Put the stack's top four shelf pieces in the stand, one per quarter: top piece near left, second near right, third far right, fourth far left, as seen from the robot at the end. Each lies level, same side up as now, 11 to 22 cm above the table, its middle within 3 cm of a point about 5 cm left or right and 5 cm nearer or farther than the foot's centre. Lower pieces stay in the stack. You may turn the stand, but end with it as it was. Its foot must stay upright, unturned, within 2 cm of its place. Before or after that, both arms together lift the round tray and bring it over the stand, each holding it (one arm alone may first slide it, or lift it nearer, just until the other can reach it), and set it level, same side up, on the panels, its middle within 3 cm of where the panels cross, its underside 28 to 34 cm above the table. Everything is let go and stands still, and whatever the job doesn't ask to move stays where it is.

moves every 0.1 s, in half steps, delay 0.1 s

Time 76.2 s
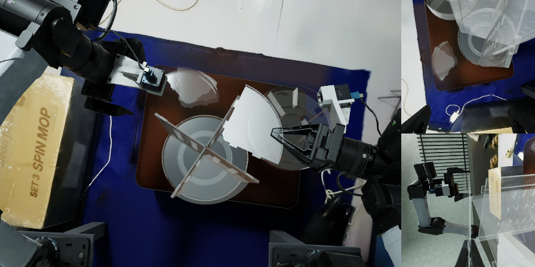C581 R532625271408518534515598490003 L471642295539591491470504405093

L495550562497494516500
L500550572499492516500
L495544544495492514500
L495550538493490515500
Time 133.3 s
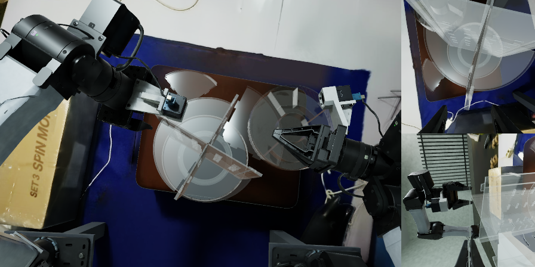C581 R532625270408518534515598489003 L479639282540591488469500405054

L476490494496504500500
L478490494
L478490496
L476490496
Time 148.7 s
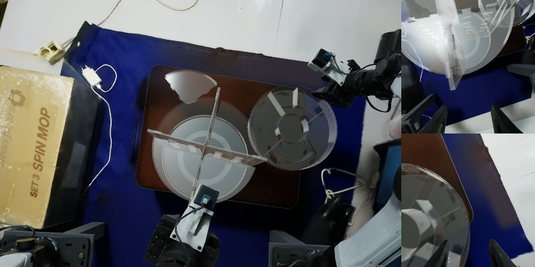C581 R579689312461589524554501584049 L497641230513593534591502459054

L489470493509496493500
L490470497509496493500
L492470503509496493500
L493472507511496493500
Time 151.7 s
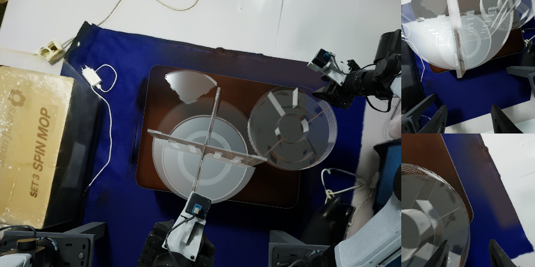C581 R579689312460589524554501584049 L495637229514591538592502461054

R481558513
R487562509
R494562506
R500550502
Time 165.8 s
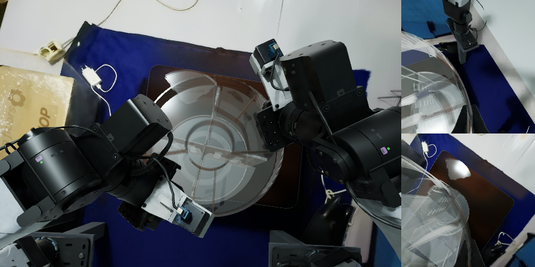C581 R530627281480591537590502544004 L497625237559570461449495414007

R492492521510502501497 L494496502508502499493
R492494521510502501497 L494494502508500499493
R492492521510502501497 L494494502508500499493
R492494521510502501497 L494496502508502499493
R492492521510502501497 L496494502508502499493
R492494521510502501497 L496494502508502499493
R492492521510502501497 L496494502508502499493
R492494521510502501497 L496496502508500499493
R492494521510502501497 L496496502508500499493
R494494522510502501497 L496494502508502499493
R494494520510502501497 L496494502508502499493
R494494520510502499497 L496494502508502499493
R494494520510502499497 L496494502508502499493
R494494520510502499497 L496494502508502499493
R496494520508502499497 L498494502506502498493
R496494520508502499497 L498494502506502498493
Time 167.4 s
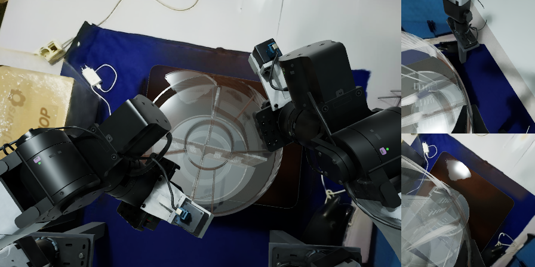C581 R529626281480591537590502544004 L496625238559571461450495414007

R497496518508502499497 L498494500506502498493
R497496518508502499497 L498494500506502496493
R499496518508502499497 L498494500506502496493
R499496516508504499497 L500494500506502496493
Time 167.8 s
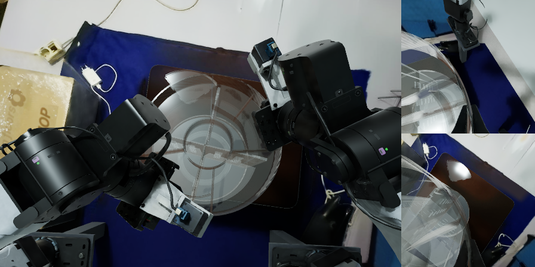C581 R529626282480590538590502544004 L496625238559571462450496414007

R499496516506504498497 L500494498
R501496516506504498497 L500494498
R495504516506502498497 L494502500
R491510515 L490508501504502498493
R491510515 L490508501
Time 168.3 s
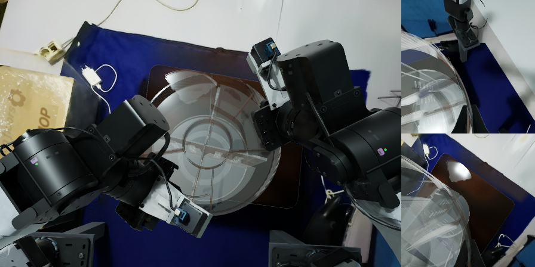C581 R528626282480590538590501544004 L495626238559571463450496414007

R493514513504502500497 L492512501
R495518512 L494514502500502498493
R495516512 L496512500
R495516510 L496512500
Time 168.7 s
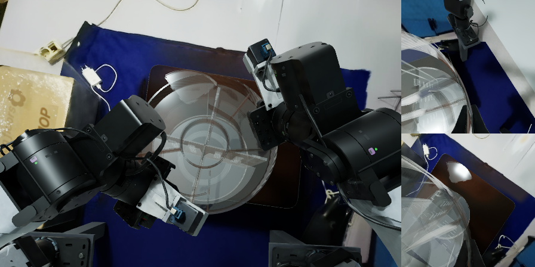C581 R527628282480590539590501544004 L494627238559571463450497414007

R497516510 L498512500
R497518510 L498514498
R499516508 L500514498
R499512508 L500508498
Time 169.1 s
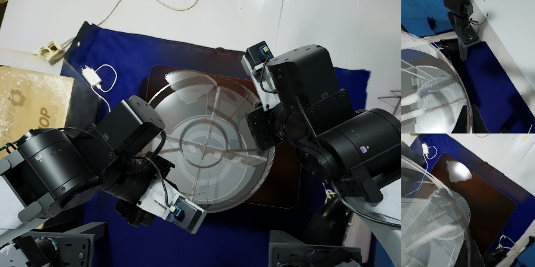C581 R527630282480590538590501544004 L494629239559571462450496414007

R499506508 L500504498
R499502508
R499502508
R499502508
R499502508
R499502508
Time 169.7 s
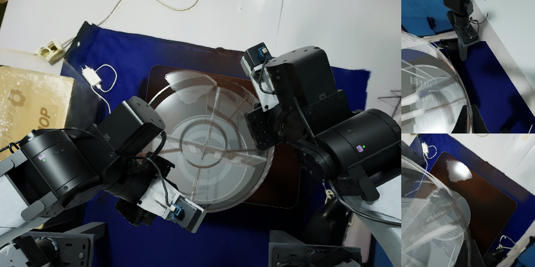C581 R527631282480590538590501544004 L494630239559571462450496414007

R499502508
R499500508 L500496498
R499498508 L500494498
R502496506 L500494498
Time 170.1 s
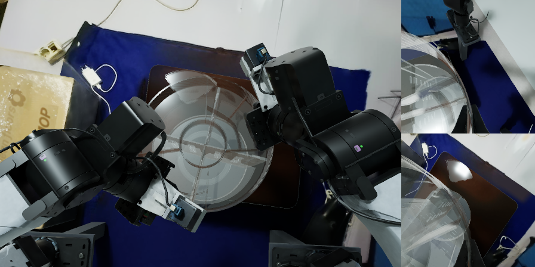C581 R527632282480590538590501544004 L494631239559571463450496414007

R502496506 L500494496
R502496506 L502494496
R502496506 L502494496
R502496506 L502494498
R502496506 L502494498
R502496506 L502494498
R502496504 L502494496
R502496504 L502492496
R504496504 L502492498
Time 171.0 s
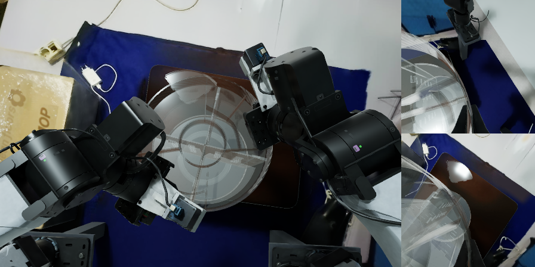C581 R527632283480590539590501544004 L494631239559572463450497413007

R504496504 L502492498
R504496504 L502492498
R504496504 L502492496
R504496502 L502492496
R504496502 L502492496
R504500502 L502496496
R504504502 L502498496
R504502502500502500540 L502498496498500498540
R504502502500502498540 L502496496498500498540
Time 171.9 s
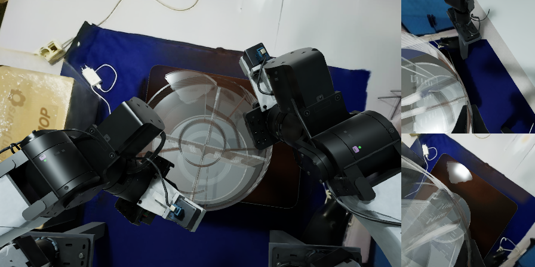C581 R526632283479589540590501544011 L494632239559572464450498414013

R504502500498500498533 L500496494496500500530
R506504496498498496508 L497502492492498503505
R506504494496496496500 L497504490490498505500
R506504494496496496500 L497504490490498505500
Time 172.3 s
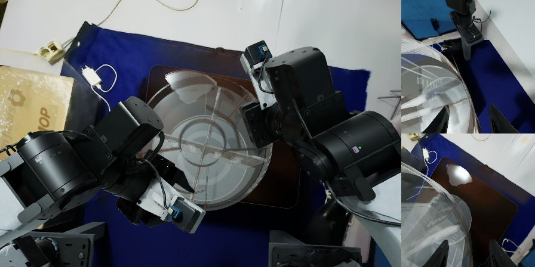C581 R526631284479589541591502542050 L494630240561572466449502414049

R506506494496496494500 L495504490490498505500
R506506494496496494500 L495504490490498505500
R506480494496496494500 L495482490490498505500
R506456494496496494500 L495458490490498505500
R506432494496496496500 L495432490490498505500
R509430493494496494500 L495420490489496507500
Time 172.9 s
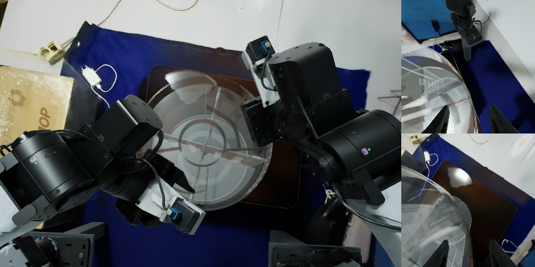C581 R526626285478587543591502542050 L495626240562571466449504414049

R511448485489496491500 L489430485485496511500
R514460481485496489500 L487446483481496515500
R514482481483496487500 L487474485478496518500
R513496483483496489500 L491494485478496518500
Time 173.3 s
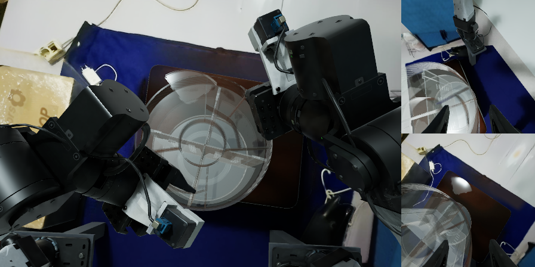C581 R525612286476585546591503542050 L495611241565570469449510415049

R513514483483496489500 L491508487478496518500
R511520485485496489500 L493514489481496517500
R509520489489496491500 L495514490483496515500
R507516493491496491500 L497514492483496513500
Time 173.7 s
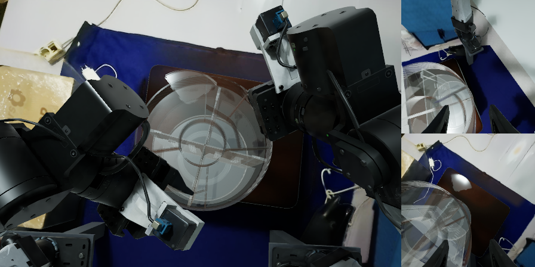C581 R526611284478587543591502542050 L494610240563571467449506414049

R506514494493496491500 L499512492483496511500
R506514494493496491500 L498512494485496511500
R506514494493496491500 L498512494485496511500
R506514494493496491500 L498512494485496511500
R506514494493496491500 L498512494485496511500
R506512496493496493500 L498512494485496511500
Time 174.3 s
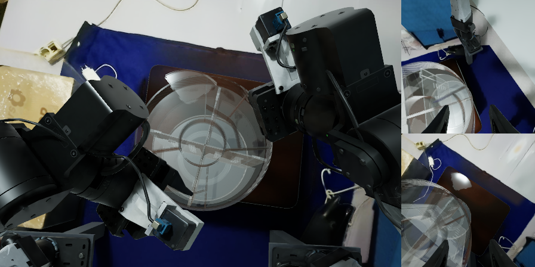C581 R526611284478588542591502542050 L494610240562571467449505414049

R504508496494496496500 L500510494485498509500
R504504498 L500504494490498505500
L500498494492498501500
L500496494
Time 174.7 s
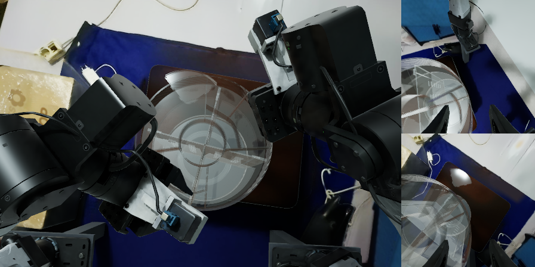C581 R526613283480590539590502543050 L494612240559572464449499414049

L500494494
L500494494
L500496494
L500496494
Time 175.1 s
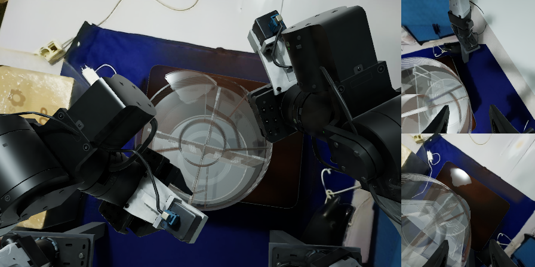C581 R527612283480590539590501544050 L494612240559572464450499414049

L500494494
L500494494
L500494494
L500494494
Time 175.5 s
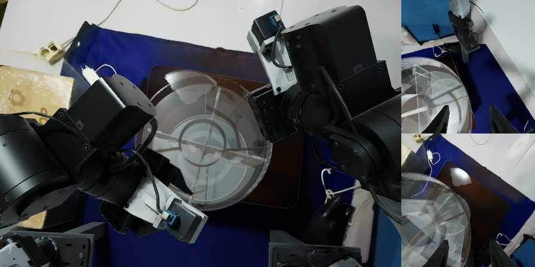C581 R526613283480590539590501544050 L494612240559572464450499414049

L500494494
L500496496
L500496496
hold
hold
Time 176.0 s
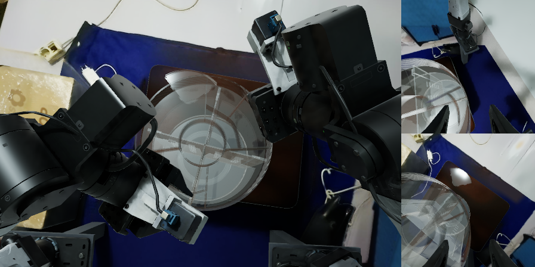C581 R527613283480590539590501544050 L494612239560571463450497414049

hold
hold
hold
hold
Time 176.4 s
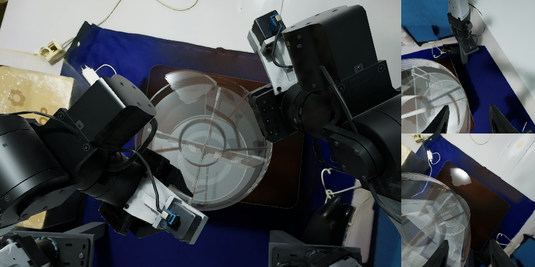C581 R527613283480590539590501544050 L494612239560571463450497414049

hold
hold
hold
hold
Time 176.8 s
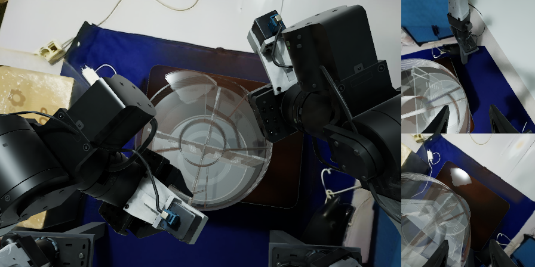C581 R527613283480590539590501544050 L494612239560571463450497414049

hold
hold
hold
hold
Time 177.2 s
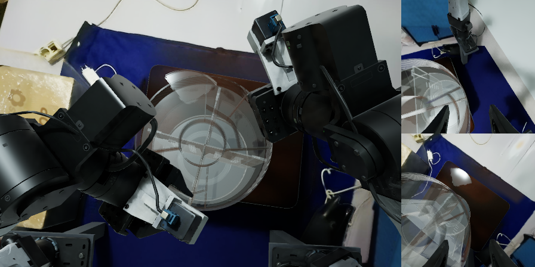C581 R527613283480590539590501544050 L494612239560571463450497414049

done
